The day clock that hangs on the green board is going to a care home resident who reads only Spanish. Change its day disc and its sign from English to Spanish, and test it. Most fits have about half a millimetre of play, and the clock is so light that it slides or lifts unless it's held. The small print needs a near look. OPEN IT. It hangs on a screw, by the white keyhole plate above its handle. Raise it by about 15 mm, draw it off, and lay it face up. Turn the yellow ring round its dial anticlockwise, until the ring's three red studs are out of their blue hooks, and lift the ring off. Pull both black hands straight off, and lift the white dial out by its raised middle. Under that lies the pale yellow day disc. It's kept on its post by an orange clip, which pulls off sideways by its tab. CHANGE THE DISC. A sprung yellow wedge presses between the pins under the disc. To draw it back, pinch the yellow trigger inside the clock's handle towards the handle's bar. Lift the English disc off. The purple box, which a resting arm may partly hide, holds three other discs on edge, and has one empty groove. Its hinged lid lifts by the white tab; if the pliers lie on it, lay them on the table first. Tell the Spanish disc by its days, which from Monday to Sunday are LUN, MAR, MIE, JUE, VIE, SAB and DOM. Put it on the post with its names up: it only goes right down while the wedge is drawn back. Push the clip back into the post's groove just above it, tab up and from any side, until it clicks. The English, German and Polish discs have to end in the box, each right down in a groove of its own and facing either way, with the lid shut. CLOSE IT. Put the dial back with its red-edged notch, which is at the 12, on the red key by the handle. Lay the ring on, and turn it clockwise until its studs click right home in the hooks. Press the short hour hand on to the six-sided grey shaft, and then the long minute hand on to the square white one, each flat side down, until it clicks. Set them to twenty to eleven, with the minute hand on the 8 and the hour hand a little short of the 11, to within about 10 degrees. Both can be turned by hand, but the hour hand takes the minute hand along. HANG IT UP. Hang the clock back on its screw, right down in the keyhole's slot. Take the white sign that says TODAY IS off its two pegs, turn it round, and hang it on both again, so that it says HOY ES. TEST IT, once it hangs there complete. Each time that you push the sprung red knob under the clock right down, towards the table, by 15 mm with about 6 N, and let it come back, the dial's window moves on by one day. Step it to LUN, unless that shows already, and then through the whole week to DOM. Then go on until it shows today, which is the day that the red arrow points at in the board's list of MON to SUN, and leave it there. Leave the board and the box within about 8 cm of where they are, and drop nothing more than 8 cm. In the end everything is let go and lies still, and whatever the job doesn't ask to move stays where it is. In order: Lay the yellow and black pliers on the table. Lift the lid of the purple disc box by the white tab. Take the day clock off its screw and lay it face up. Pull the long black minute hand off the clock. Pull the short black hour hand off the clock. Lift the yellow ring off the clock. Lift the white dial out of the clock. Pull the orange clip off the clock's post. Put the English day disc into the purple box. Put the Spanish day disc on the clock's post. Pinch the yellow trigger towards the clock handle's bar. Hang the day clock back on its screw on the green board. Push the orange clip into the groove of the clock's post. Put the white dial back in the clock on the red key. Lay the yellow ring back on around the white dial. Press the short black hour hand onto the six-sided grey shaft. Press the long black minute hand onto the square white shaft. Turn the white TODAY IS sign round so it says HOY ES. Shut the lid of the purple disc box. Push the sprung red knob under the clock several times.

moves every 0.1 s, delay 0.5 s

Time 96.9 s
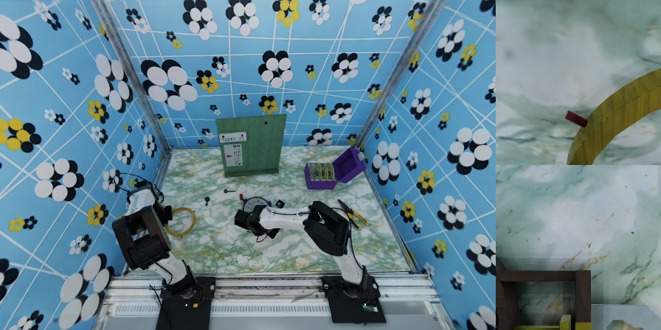C550 R525716348540580545574501433015 L404712342500600504596499528009

L499514496
L500515495
L501514495
L501511495
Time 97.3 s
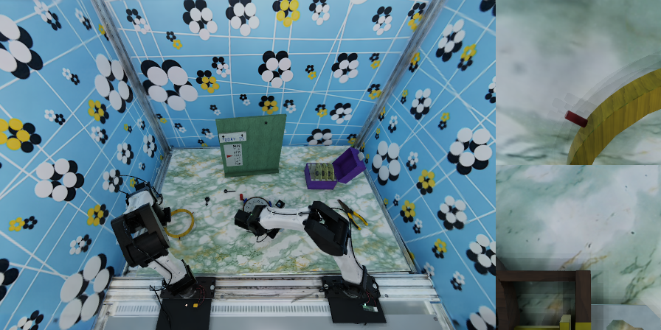C550 R525716348540580545574501433015 L402715342500600505596499526009

R500501498 L501508496
L501507496
L501507495
L502507494499501499518
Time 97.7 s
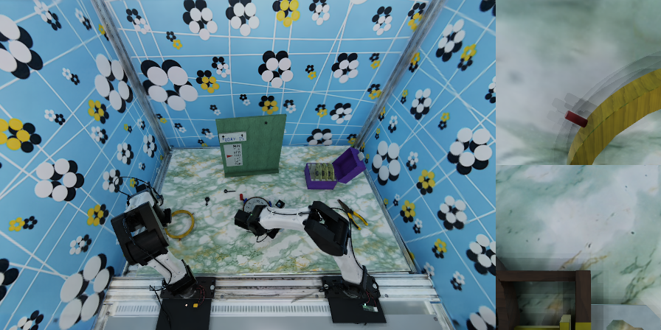C550 R525716348540580545574501433015 L402718342500600505597499526009

L502506494499501498518
L502505495499501498515
L500502497
L501502498
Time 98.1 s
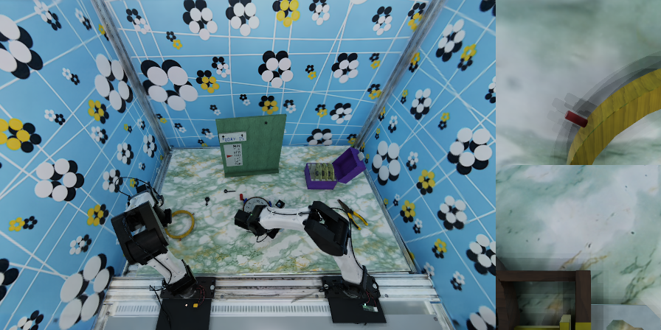C550 R525716348540580545574501433015 L401719342500600505597499526009

L501501499
hold
hold
hold
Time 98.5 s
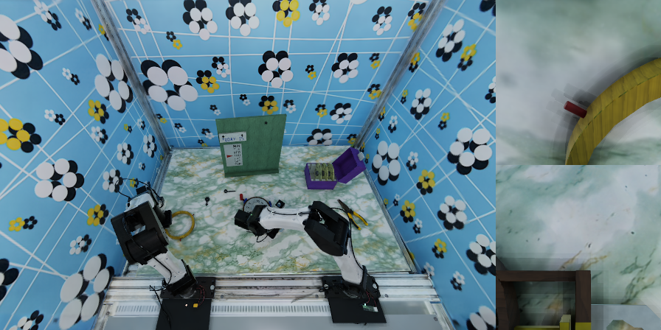C550 R525716348540580545574501433015 L402720341501600505597498526026

hold
hold
hold
R500501498
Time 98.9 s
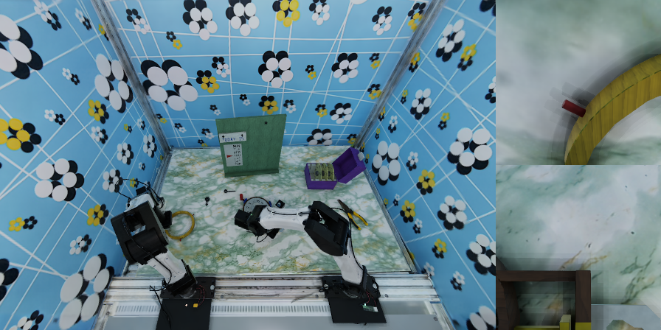C550 R525716348540580545574501433015 L402720341502600504597497525026

hold
L508480502500498501500
L516461504500497500500
L526454507501495501500
L533454510502493502500
L540463506500490500500
L530476501498490499500
L530481502499489500505
L533484505501488501505
L540483508502488501500
L530485507502489501500
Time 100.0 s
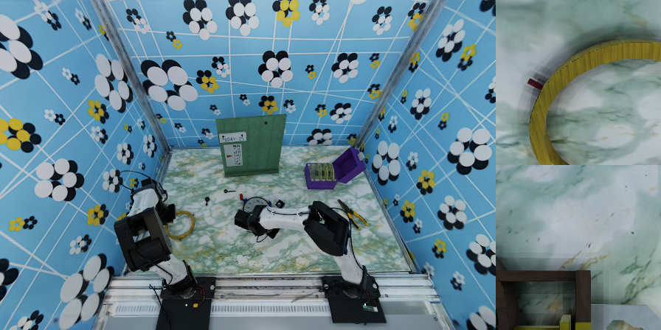C550 R525716348540580545574501433015 L408711344500600507597498525026

L529487507502488501506
L532488510502487501506
L540489512502487501500
R500501498 L532490510502489501500
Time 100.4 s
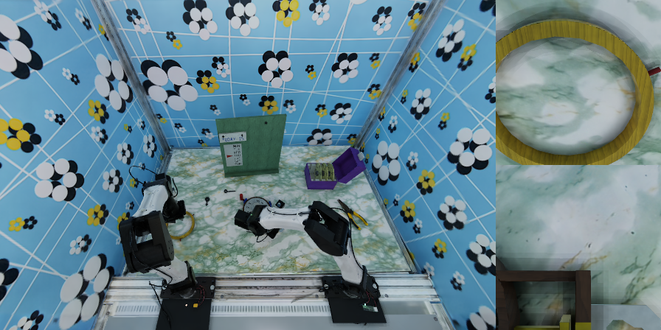C550 R525716348540580545574501433015 L421707345502600504595497531030

L530493509502487501506
L532495509501486501506
L539495511501487501500
L531494511501489501500
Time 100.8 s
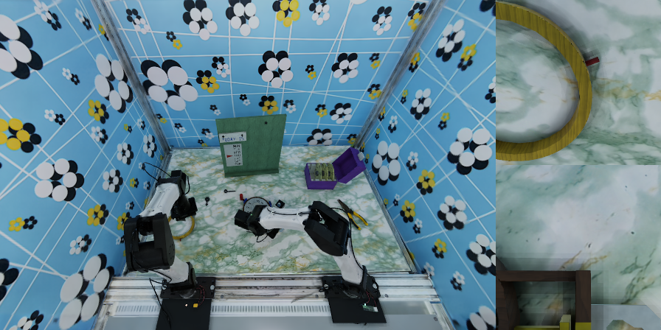C550 R525716348540580545574501433015 L433705347502600504593497537036

L530494511501488501506
R500501498 L533494511501487501506
L540494512501487501500
L532494508501489501500
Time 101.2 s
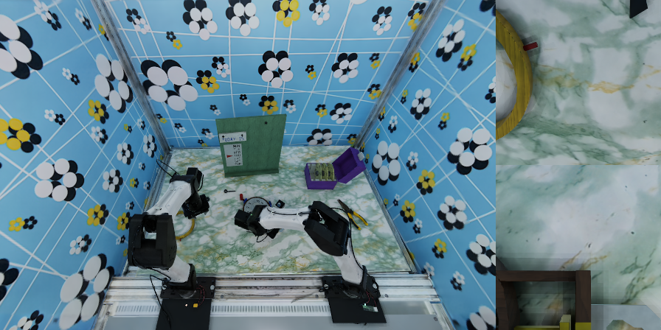C550 R525716348540580545574501433015 L443705349502600505590496543041

L530494508501488501506
L533494508501487501506
L539494511501487501500
L532495508500490502500
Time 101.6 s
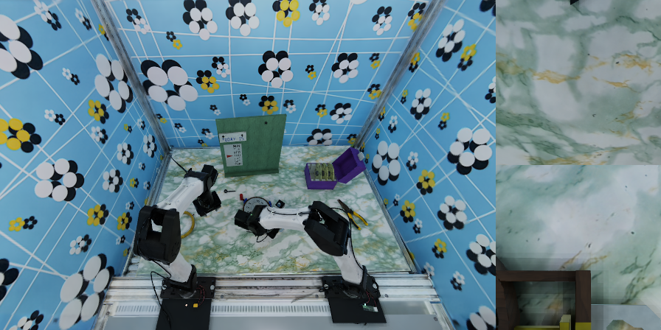C550 R525716348540580545574501433015 L456705353502600505586495550046

L527495512500489502506
L526495516500489502506
L530494521500489502500
L534495521500490502500
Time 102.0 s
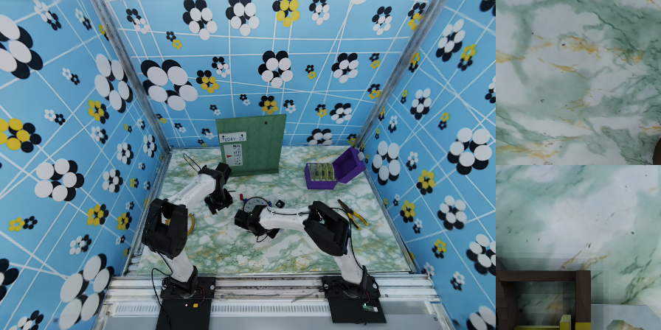C550 R525716348540580545574501433015 L468704356502600506582495556051

L537495513500490502506
L536495505500489502506
L534495499499489502500
L528495498499490503500
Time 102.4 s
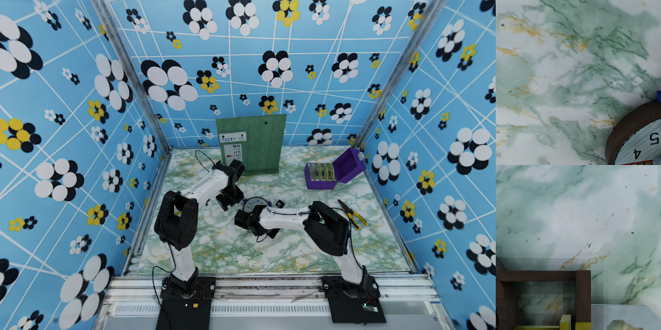C550 R525716348540580545574501433015 L479704361502600506578494563057

L522497497499491503505
L516499495499492503505
L512500494499493503500
L510499495500494503500
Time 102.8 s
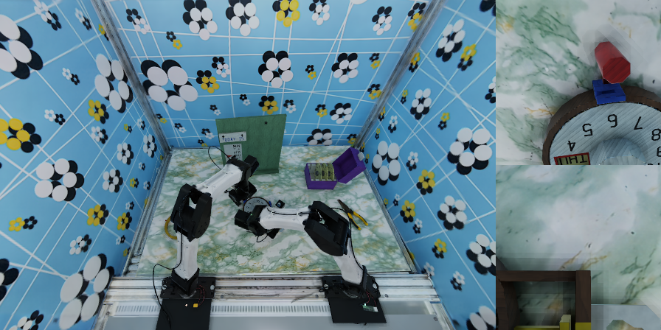C550 R525716348540580545574501433015 L490704366503600507574493567062

L509499496500495502500
L508498497500495502500
L507498498501496502500
L508498498501496502500
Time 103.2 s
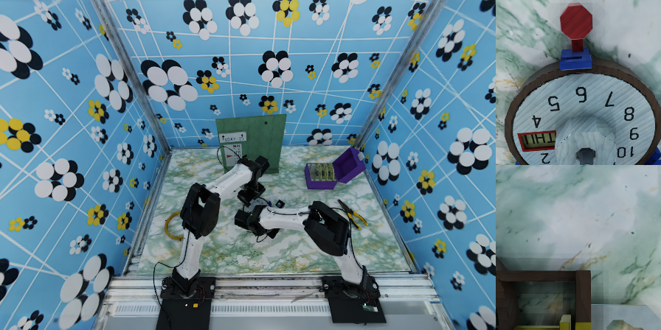C550 R525716348540580545574501433015 L500705366502600506569494572066

L508498497501497502500
R500501498 L506498498501497502500
L502497499501498502500
L500497500
